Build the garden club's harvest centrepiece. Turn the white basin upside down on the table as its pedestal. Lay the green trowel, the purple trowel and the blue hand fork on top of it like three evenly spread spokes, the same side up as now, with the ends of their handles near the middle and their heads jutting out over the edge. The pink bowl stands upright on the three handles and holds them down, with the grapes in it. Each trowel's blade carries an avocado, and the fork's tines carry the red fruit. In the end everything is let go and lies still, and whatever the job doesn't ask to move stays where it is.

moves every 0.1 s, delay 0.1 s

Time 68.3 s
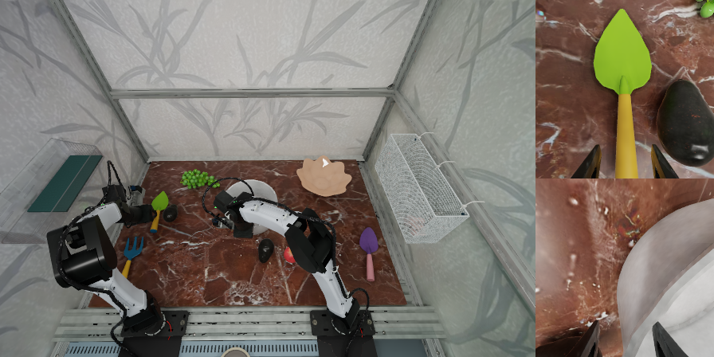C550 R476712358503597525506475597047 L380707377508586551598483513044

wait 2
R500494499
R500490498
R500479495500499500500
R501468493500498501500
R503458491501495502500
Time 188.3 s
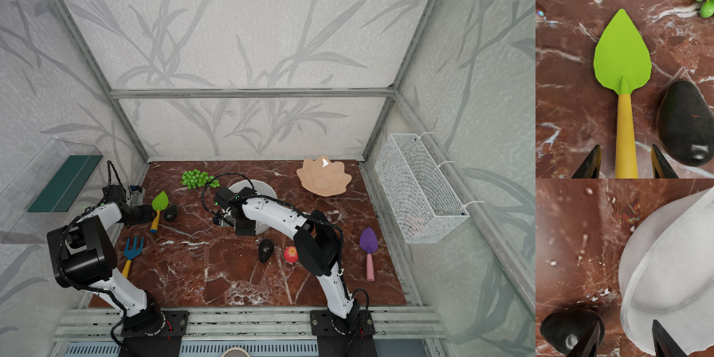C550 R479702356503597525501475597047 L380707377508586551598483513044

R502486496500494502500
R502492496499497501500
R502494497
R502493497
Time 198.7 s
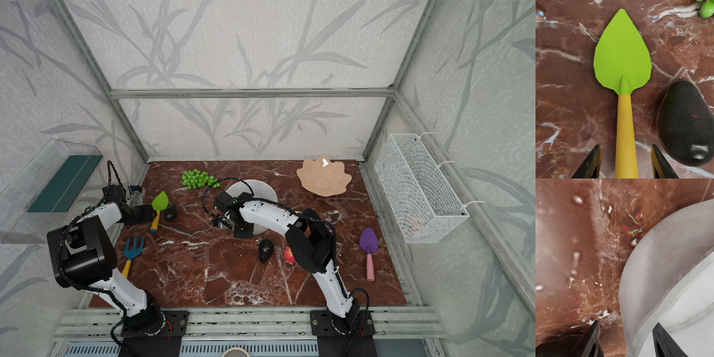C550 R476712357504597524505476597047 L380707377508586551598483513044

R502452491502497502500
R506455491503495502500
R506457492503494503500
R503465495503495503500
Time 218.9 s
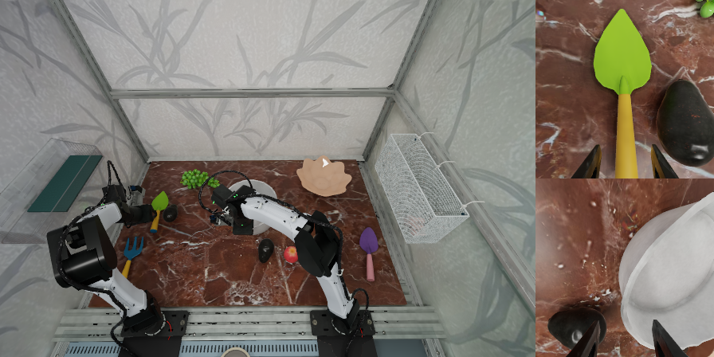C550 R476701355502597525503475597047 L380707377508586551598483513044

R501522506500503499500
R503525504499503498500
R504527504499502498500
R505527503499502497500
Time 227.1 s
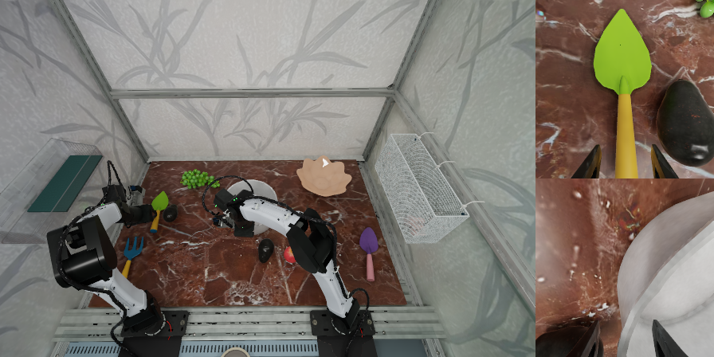C550 R477709357505597524505476597047 L380707377508586551598483513044

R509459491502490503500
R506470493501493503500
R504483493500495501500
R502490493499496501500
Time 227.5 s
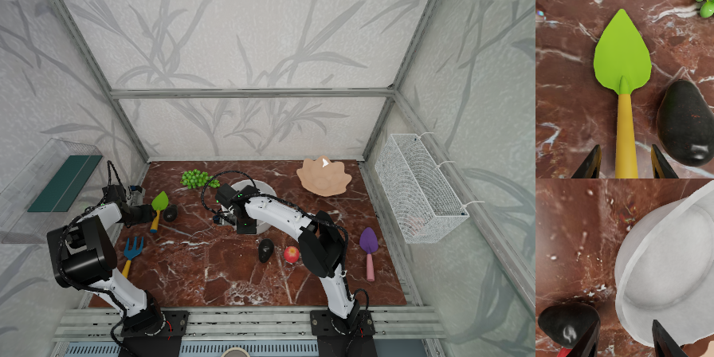C550 R479700356501596526499474596047 L380707377508586551598483513044

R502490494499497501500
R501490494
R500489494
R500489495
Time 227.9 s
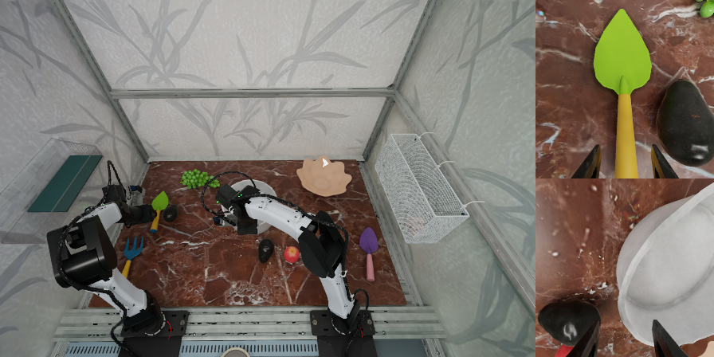C550 R480700355502597526497474597047 L380707377508586551598483513044

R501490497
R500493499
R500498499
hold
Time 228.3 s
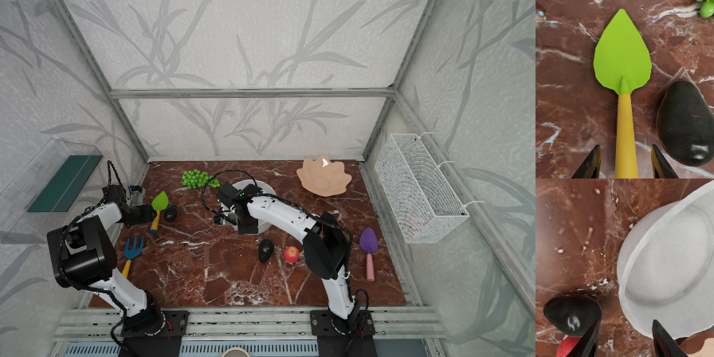C550 R480697355500597526496474596047 L380707377508586551598483513044

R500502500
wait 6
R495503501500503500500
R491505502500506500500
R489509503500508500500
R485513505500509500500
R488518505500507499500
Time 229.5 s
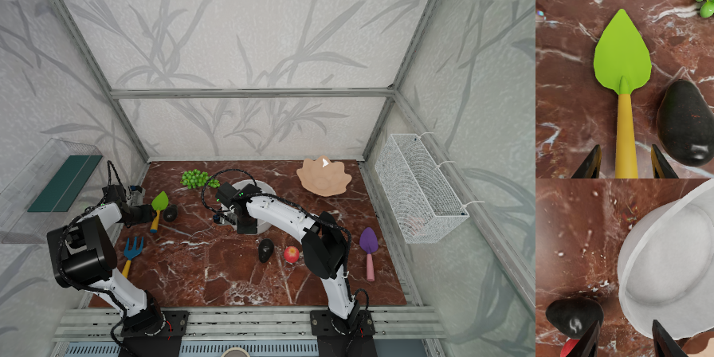C550 R479698355501597525500475597047 L380707377508586551598483513044

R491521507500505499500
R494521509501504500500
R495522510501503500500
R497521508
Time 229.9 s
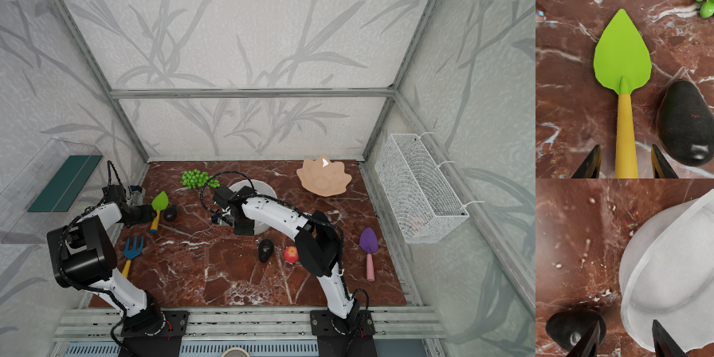C550 R477702355501597525504475597047 L380707377508586551598483513044

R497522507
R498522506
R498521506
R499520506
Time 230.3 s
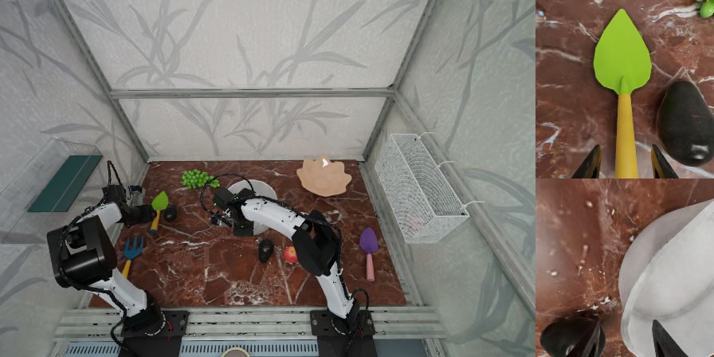C550 R476705356501597525504475597047 L380707377508586551598483513044

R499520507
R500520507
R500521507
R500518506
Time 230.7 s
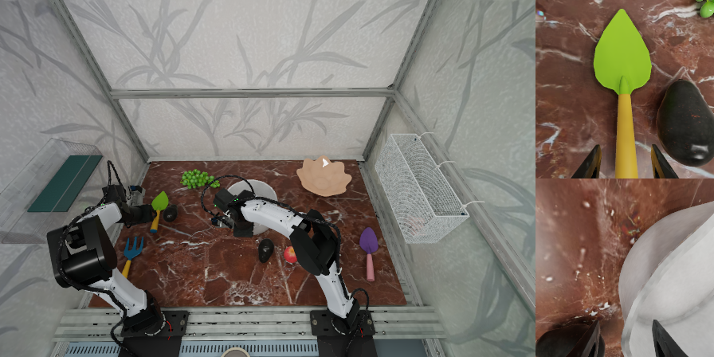C550 R476708357501597525504475597047 L380707377508586551598483513044

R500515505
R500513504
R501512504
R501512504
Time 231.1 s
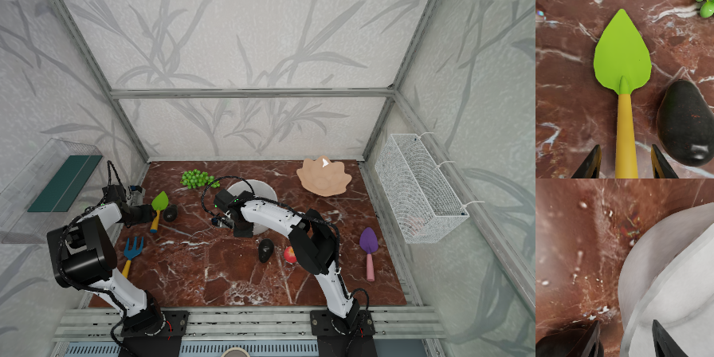C550 R475709357501597525504475597047 L380707377508586551598483513044

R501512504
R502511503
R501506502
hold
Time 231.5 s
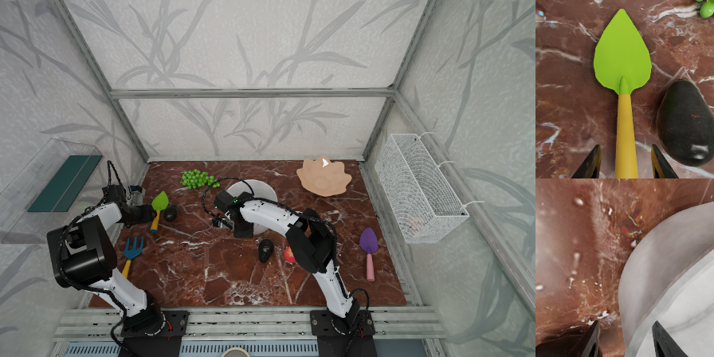C550 R476712358502597524504476597047 L380707377508586551598483513044

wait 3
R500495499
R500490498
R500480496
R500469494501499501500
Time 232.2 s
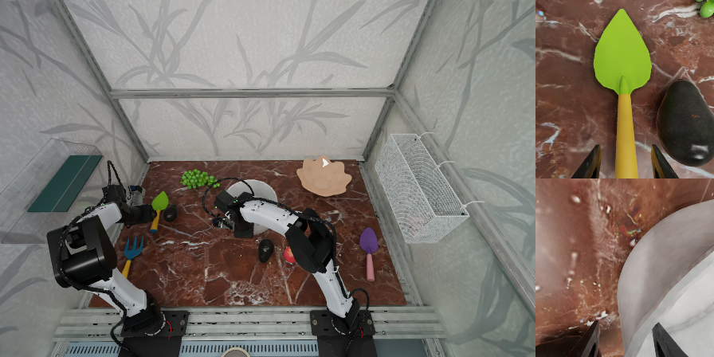C550 R476712358503597524505475597047 L380707377508586551598483513044

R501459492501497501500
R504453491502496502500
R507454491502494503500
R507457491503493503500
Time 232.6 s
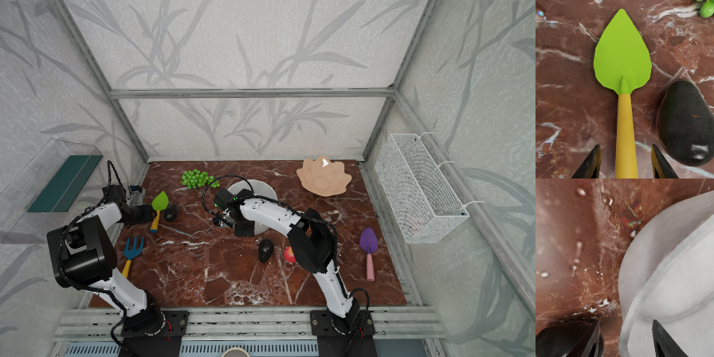C550 R478707357505597523504477597047 L380707377508586551598483513044

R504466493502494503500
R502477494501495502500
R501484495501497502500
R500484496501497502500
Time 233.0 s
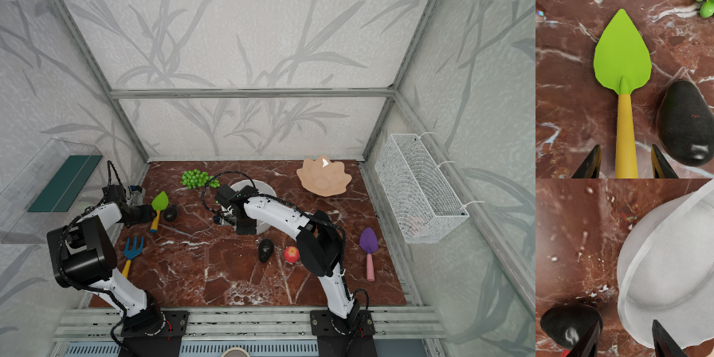C550 R479701356503597525501475597047 L380707377508586551598483513044

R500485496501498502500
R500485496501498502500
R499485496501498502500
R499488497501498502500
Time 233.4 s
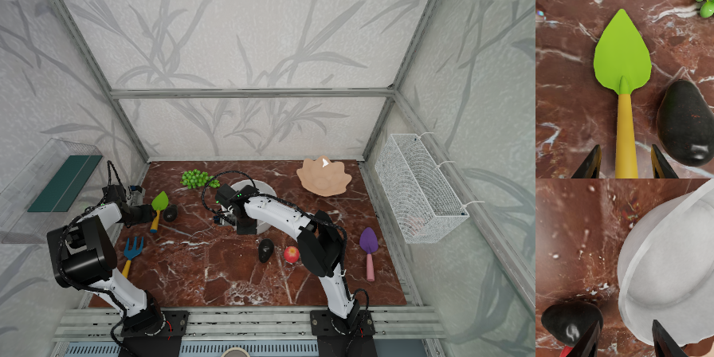C550 R480700355503597525500475597047 L380707377508586551598483513044

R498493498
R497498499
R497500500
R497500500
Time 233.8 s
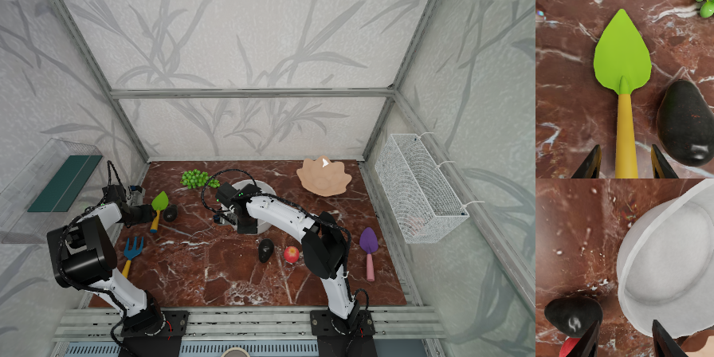C550 R480697355501597526499474597047 L380707377508586551598483513044

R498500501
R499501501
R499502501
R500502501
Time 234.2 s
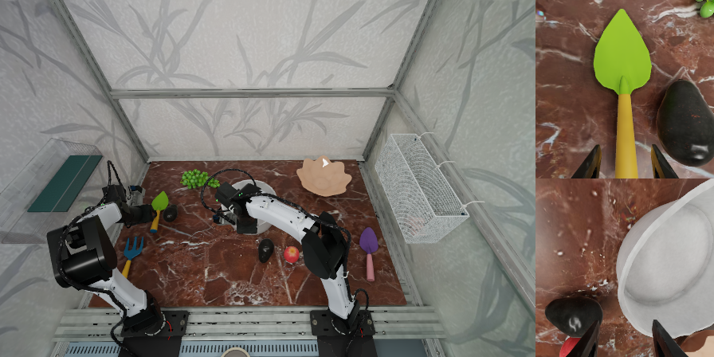C550 R479697355501596526499474596047 L380707377508586551598483513044

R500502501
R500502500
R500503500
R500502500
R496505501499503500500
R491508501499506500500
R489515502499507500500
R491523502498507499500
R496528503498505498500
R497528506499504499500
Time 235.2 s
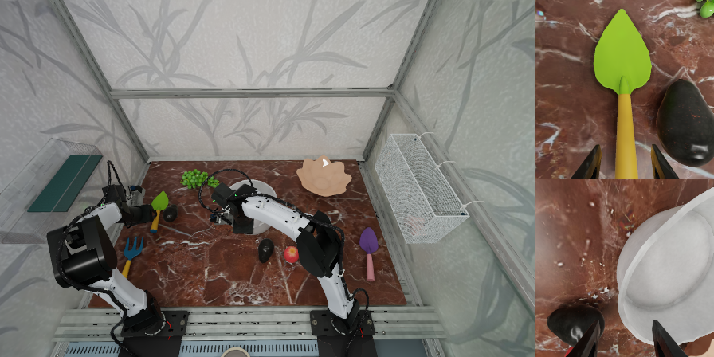C550 R476699355501597526503474597047 L380707377508586551598483513044

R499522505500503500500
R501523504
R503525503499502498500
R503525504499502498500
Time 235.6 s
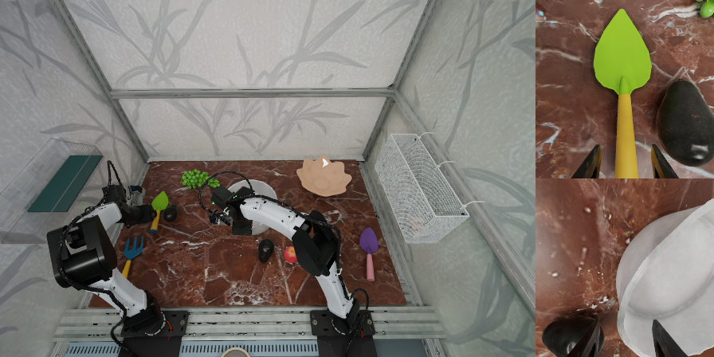C550 R475703357500597526504474596047 L380707377508586551598483513044

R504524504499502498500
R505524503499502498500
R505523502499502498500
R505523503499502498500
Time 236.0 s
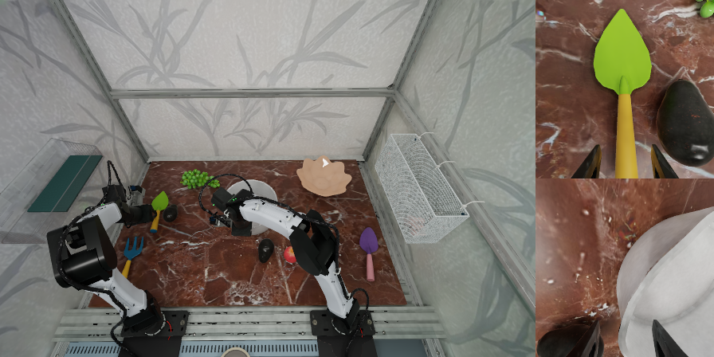C550 R474706357500596526504474596047 L380707377508586551598483513044

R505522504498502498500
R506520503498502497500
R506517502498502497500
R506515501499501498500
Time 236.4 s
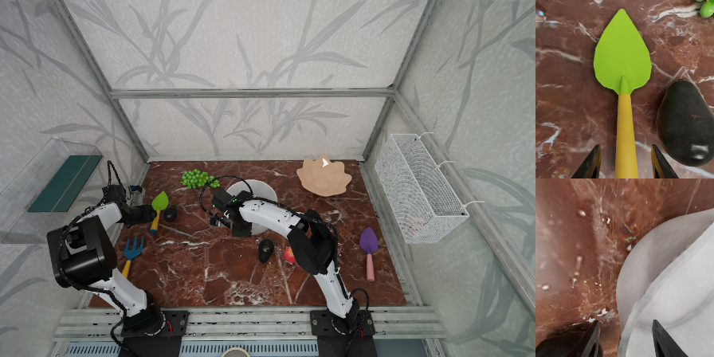C550 R474709358500596526505474596047 L380707377508586551598483513044

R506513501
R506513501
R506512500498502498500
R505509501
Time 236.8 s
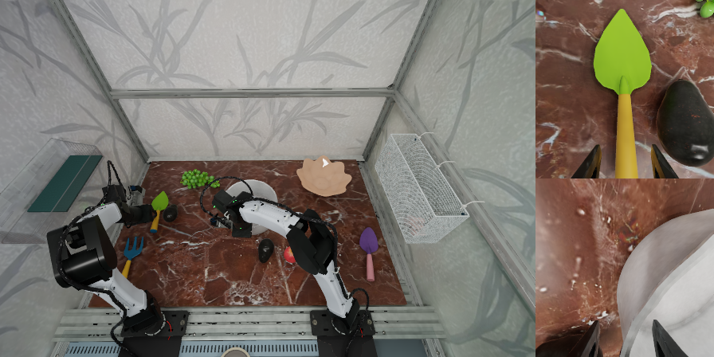C550 R474710358501597526505474596047 L380707377508586551598483513044

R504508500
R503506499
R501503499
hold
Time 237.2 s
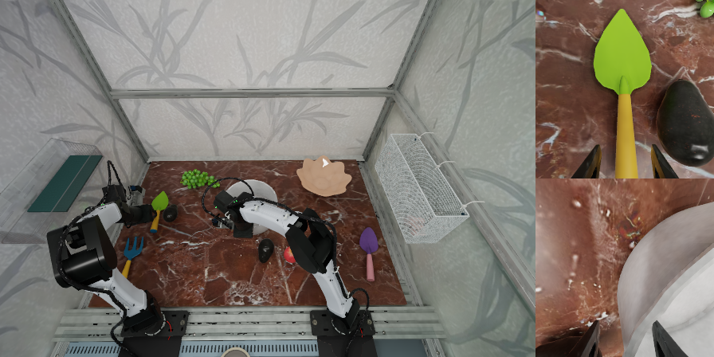C550 R475712358502597525505475597047 L380707377508586551598483513044

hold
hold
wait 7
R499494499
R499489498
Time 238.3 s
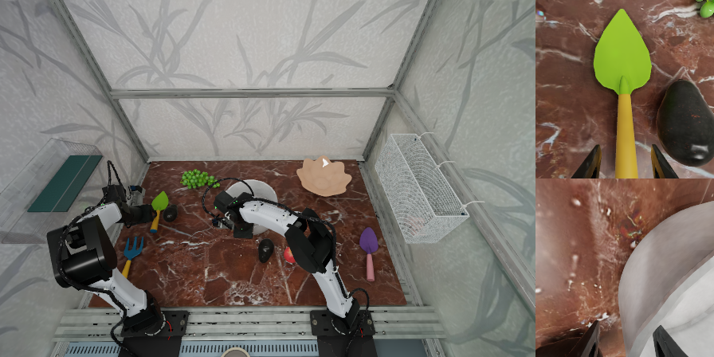C550 R476712358503597525506475597047 L380707377508586551598483513044

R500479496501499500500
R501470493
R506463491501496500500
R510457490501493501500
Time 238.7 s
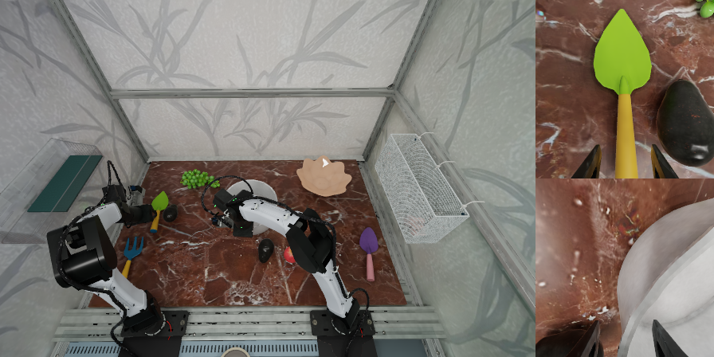C550 R476709358504597524506476597047 L380707377508586551598483513044

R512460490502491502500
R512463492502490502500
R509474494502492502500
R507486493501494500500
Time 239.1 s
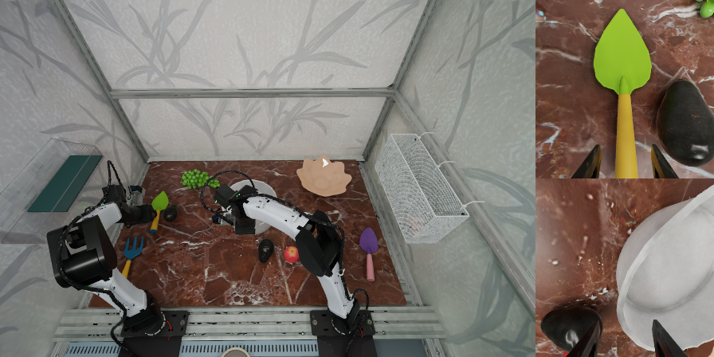C550 R478700356501597525500475597047 L380707377508586551598483513044

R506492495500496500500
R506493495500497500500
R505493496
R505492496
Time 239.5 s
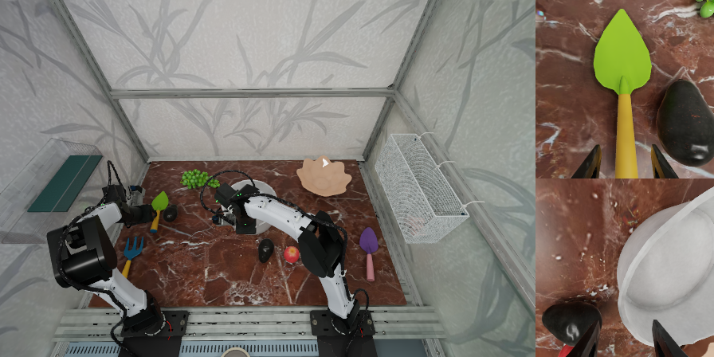C550 R479700355501597525498475597047 L380707377508586551598483513044

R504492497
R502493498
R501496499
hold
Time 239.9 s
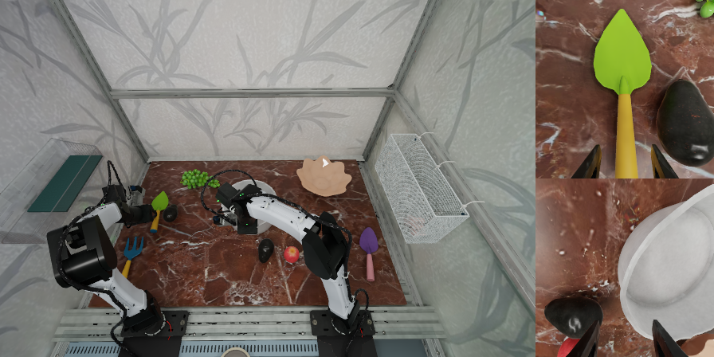C550 R480697354500597526496474597047 L380707377508586551598483513044

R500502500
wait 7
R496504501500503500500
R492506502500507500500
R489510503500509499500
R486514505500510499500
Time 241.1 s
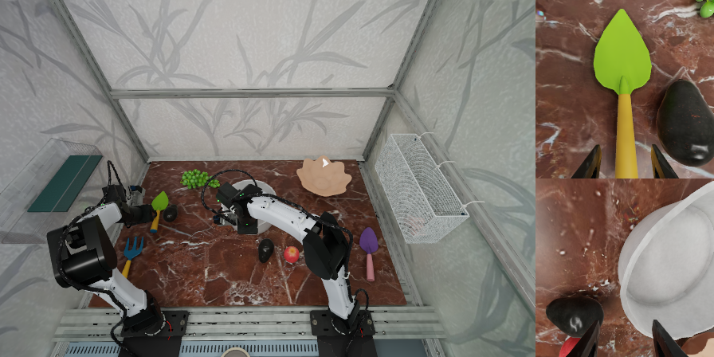C550 R479697354500597525499475597047 L380707377508586551598483513044

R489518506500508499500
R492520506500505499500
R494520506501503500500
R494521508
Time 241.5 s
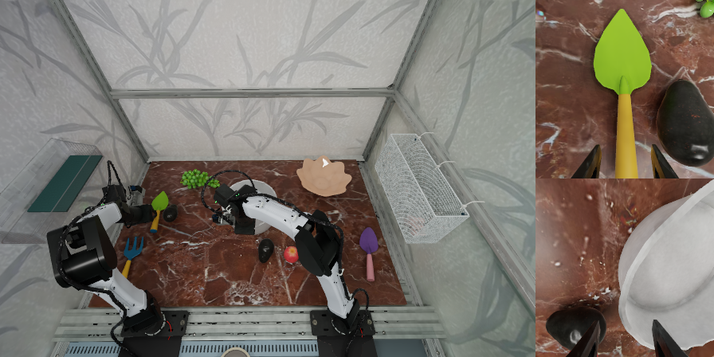C550 R478701356502597524505476597047 L380707377508586551598483513044

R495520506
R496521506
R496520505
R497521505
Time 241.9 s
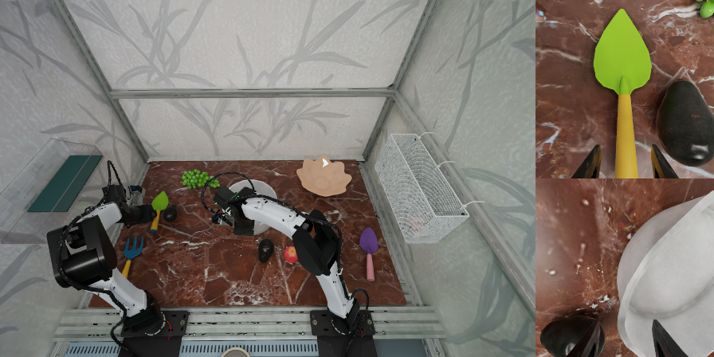C550 R477705357501597525506475597047 L380707377508586551598483513044

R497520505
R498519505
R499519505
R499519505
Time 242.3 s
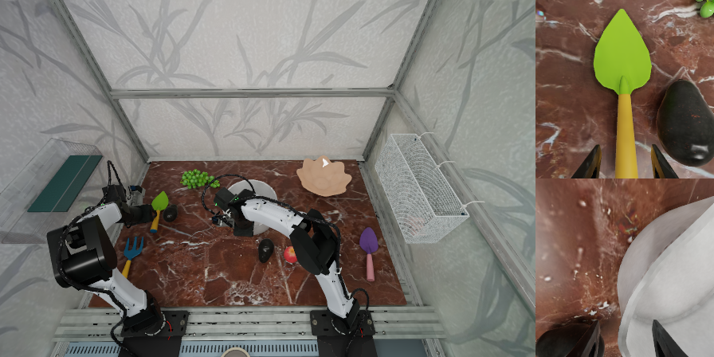C550 R476707357501597525506475597047 L380707377508586551598483513044

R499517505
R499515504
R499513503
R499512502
